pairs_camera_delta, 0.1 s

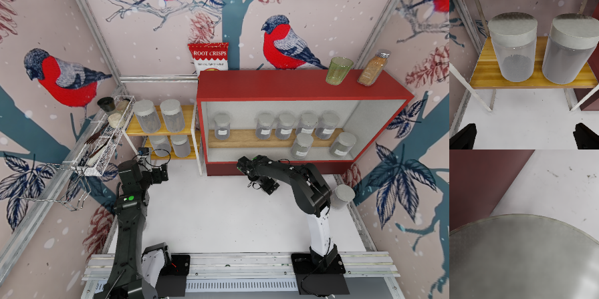R 229 165 936, 55 29 78, 52 62 -59, 91. L -291 66 764, -1 -40 92, 100 -1 1, 92. Camera 883, 0 -65 -76

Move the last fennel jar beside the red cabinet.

R: position x=-1 y=-12 z=-2 rotation rx=+2.0 ry=-0.9 rz=+1.4 grip=-6 | L: position x=+0 y=+0 z=+0 rotation rx=+0.1 ry=+0.0 rz=+0.1
